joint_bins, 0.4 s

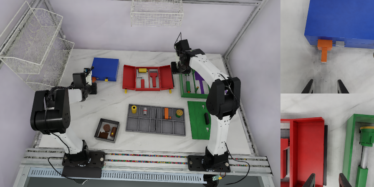R joints 17 124 107 -51 5 11, 494 -168 107, 38 3 -92, 8 -100 0, 33. L joints 7 99 43 9 5 3, 411 338 34, 68 -1 -74, 2 -100 3, 32. Camera -110 45 853, 51 0 -86, 3 -100 2

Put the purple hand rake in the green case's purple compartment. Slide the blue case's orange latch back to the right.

101 124 128 124 118 102 92 129 127 128 127 130 129 86
